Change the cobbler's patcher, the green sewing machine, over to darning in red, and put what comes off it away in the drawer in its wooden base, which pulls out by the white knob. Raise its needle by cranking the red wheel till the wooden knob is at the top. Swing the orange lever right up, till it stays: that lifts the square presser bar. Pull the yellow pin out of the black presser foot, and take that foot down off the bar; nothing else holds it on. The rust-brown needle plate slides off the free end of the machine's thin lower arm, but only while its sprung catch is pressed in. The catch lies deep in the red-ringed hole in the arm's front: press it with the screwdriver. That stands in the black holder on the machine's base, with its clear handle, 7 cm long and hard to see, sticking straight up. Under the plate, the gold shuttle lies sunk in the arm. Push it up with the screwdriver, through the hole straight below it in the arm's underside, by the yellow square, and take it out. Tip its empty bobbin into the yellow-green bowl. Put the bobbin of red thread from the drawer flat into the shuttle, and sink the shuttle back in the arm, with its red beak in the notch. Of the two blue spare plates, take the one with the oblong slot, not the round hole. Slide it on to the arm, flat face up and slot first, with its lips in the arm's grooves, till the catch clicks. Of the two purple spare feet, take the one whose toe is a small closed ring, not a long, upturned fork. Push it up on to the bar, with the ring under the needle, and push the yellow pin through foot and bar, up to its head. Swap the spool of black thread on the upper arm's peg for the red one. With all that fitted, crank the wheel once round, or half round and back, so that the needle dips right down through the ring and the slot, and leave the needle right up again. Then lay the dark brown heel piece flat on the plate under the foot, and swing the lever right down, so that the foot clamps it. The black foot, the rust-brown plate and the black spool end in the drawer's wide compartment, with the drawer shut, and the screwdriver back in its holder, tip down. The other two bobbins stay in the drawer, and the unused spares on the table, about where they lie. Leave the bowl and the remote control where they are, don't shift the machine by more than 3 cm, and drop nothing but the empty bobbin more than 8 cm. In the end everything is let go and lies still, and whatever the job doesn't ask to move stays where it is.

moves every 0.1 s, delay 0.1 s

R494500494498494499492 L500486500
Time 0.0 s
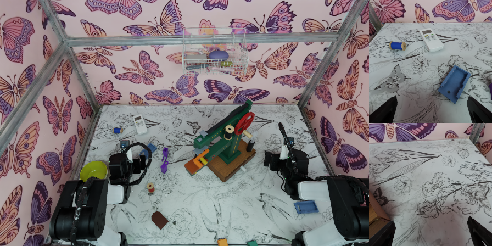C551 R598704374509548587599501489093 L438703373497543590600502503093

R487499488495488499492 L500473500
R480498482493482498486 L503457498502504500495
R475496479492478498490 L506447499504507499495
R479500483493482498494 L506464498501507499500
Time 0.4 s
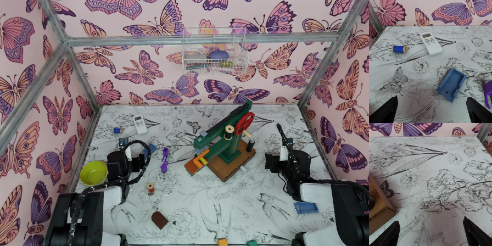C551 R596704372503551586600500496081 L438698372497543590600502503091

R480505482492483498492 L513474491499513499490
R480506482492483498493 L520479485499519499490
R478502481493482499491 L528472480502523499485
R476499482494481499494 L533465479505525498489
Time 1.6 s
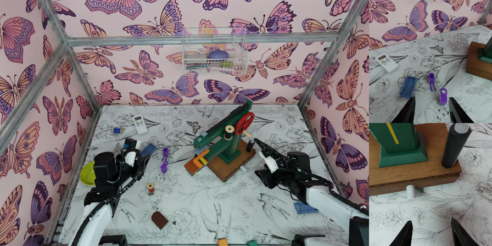C551 R575705354463571561585500552049 L460675356545535582588497453045

R482492488497488501500 L536474475505522498493
R484492491498490501500 L532474477505520498500
R487491494499492501500 L532473475506520498500
R491491498500494502500 L531474475506519498500
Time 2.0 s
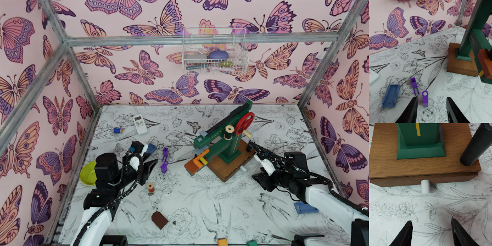C551 R571705350459574554580502559049 L469670349560532573578497437038

R493490500501496502500 L530474476505518498500
R493490501502496502500 L526475479505517498500
R493490501502497502500 L521477482505514498500
R494491501502497502500 L517480484504512498500
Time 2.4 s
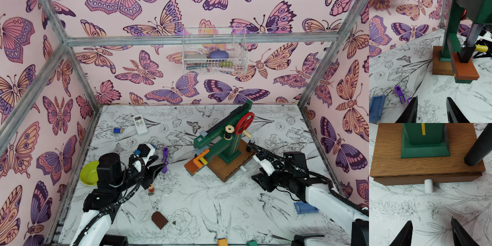C551 R571705350458574552579502561049 L477666343571529564567497426038

R496494500 L515481486504511498500
R498497500 L512481489504509499500
L511482490504508499500
L511483490504507499500
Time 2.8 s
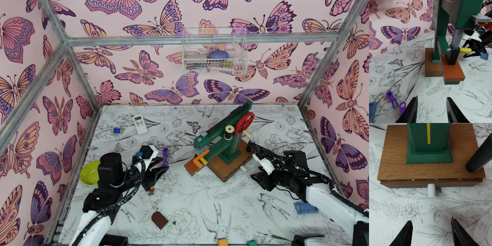C551 R569703350455572552578502563049 L480664340576528559562497421038

L511483490504507499500
L510482491505507498500
L509482492505507498500
L507484494505505499500
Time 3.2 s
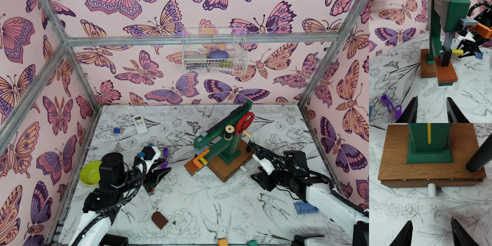C551 R569703350455572552578503563049 L482663338579527555558497419038

L505484495505505499500
L504484496505504499500
L503485497504503499500
L503486497504503499500
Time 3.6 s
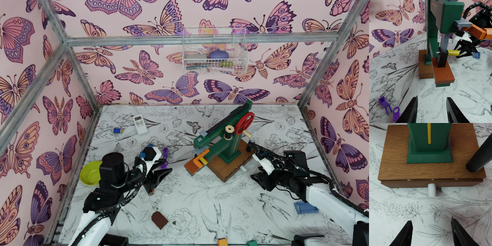C551 R569703350455572552578503563049 L483663337580526554556497417038

L503486497504503499500
L503488498503502499500
L502493498
L501498499
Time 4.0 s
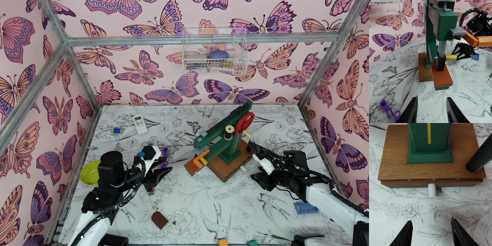C551 R569703350455572552577503563049 L484660337581524553555499417038

hold
hold
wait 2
R495509507
R490518514
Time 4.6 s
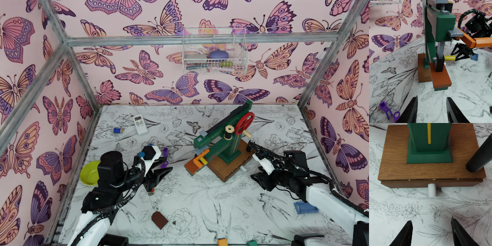C551 R569703350455572552577502563049 L484659337582524553554499416038

R487525520501500500500
R489526521
R493517519504503500500
R494513518504503501500
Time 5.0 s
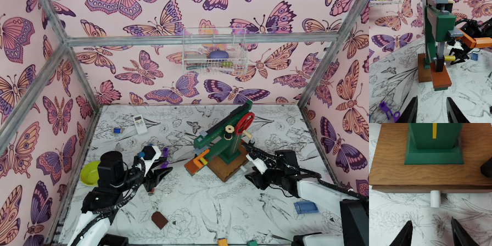C551 R565710354454573550576504565049 L484659337582524553554499416038

R495512515503503501500
R496514511
R497510508
R497508508
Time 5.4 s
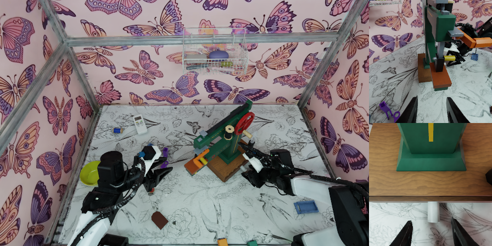C551 R563713357453572551576503565049 L484659337582524553554499416038

R498508508
R498510508
R498510508
R497509508
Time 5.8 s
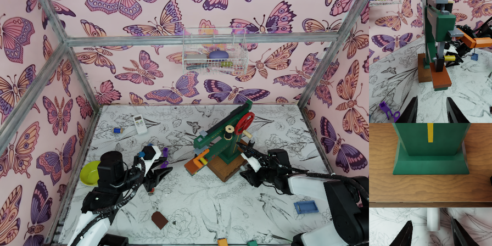C551 R562715359453572552576503565049 L484659337582524553554499416038

R499507506
R500505504
R501504503
R501505502
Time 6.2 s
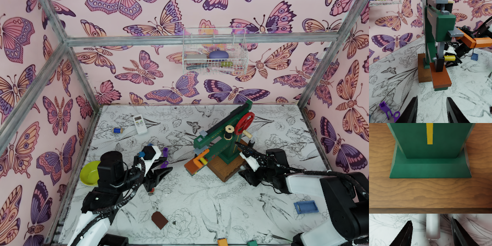C551 R561716360453571552576503565049 L484659337582524553554499416038

R501505502
R502505501
R502505501
R501503500
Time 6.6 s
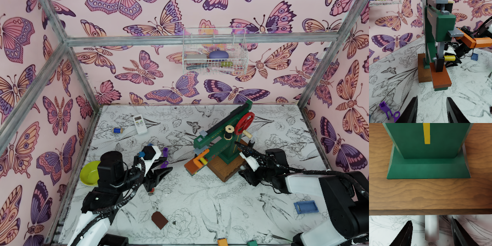C551 R561716360454571553577502564049 L484659337582524553554499416038

R501502499
R500501499
R500501499
R500502498
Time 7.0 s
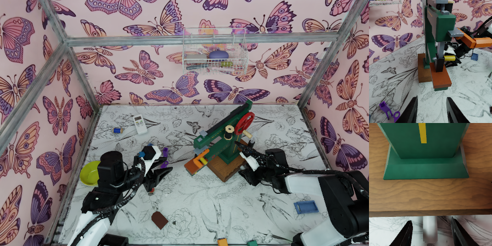C551 R561717361455571553577502563049 L484659337582524553554499416038

R500502498
R500502498
R500502498
R500502498
R500502498
R500502498
R500501498
R500501498
R500501498
R501501498
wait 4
R500499500500500500461
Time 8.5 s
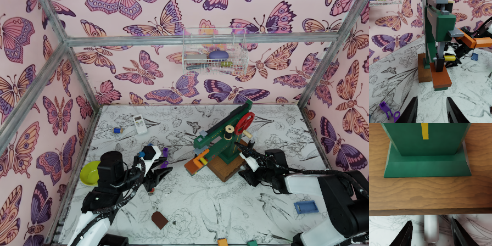C551 R561717360455572553577502563049 L484659337582524553554499416038

R500500500500500500461
R500499500500500500479
R501499501501500499494
R501499501501500499493
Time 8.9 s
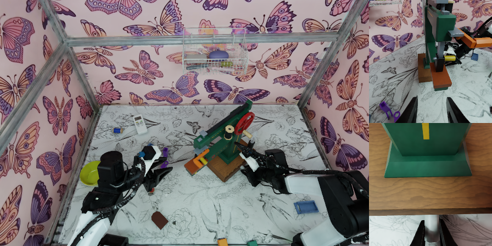C551 R561717360454572553577502563016 L484659337582524553554499416038

R501500501500500499493
R510500491
R520500481
R526500471
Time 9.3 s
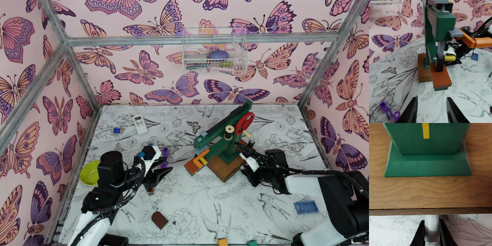C551 R561717360454572553577502563016 L484659337582524553554499416038

R529500468
R527499470
R524499474
R519499479
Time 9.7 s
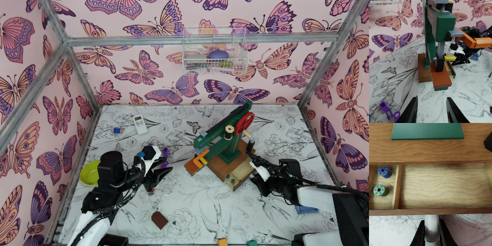C551 R570717349454571553577502563016 L484659337582524553554499416038

R515499483
R513499486
R511498488
R509498490
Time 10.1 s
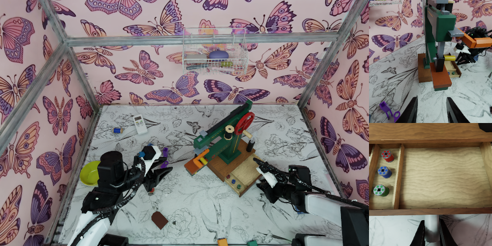C551 R575717344454572553577502563016 L484659337582524553554499416038

R506498494
R505498495
R506498494
R507498493
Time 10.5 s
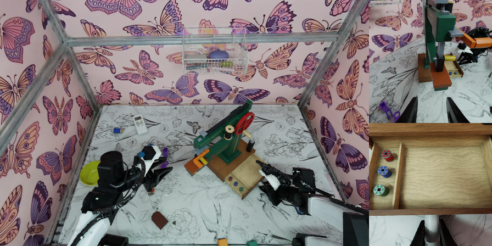C551 R577717341455572553577502564016 L484659337582524553554499416038

R507498493
R505498495
R503498498
R502498499
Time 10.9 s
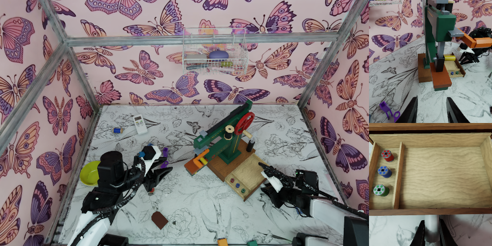C551 R578717340455572553577502564016 L484659337582524553554499416038

R502498499
R502498499
R502498499
R502498499
R502498499
R502498499
R500498499501500500522
R498498500501500500522
R498499500500499501516
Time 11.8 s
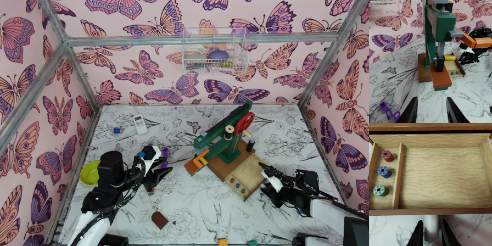C551 R579717340455572553577502564022 L484659337582524553554499416038

hold
hold
hold
hold
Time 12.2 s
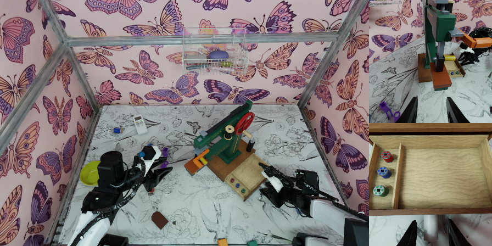C551 R579717340455571554577501563037 L484659337582524553554499416038

hold
R498499500
R498498501
R498498501
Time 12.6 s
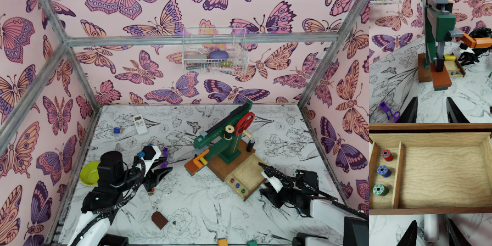C551 R579717340455572553577502563037 L484659337582524553554499416038

R499498501
R499498501
R499498501
R500498501
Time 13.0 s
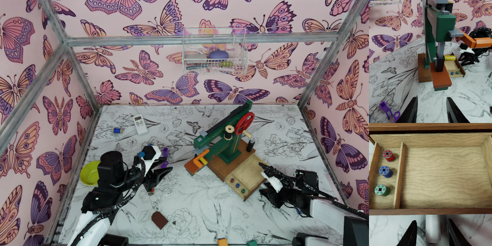C551 R578717339454572552577503564037 L484659337582524553554499416038

R500498502
R500498501
hold
hold
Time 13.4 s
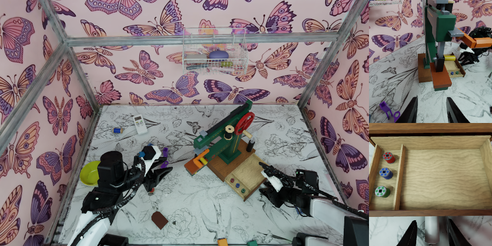C551 R578717340454571553577502564037 L484659337582524553554499416038

hold
R503486498500501499500
R506473496
R503455499504502502500
R499449499505501505500
